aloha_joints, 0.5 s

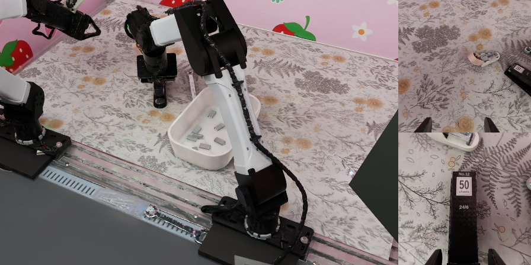R joints 58 127 94 -30 14 23, 311 118 51, 44 25 -86, 52 -86 1, 44. L joints 13 56 37 -24 21 20, 294 314 168, 74 -20 -64, -26 -97 0, 50. Camera -535 -444 795, 65 34 -69, 45 -89 -2
[0.228, 0.986, 0.645, -0.425, 0.368, 0.347, 0.52, 1.019, 2.212, 1.638, -0.523, 0.244, 0.407, 0.46]

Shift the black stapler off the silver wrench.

[0.228, 0.986, 0.645, -0.425, 0.368, 0.347, 0.52, 1.016, 2.188, 1.633, -0.492, 0.247, 0.411, 0.44]
